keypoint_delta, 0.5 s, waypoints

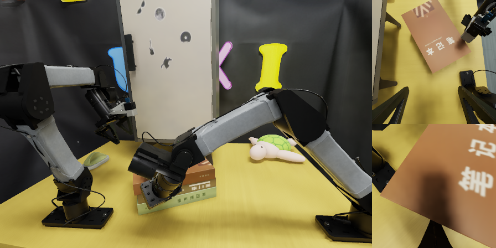R -116 352 459, -41 75 52, 79 1 61, 0. L -242 199 612, 50 86 -10, -22 2 -97, 90. Camera 414, -1 26 97, 100 5 0

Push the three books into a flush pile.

R499498498500498502500498502 L500500500499500496501500504
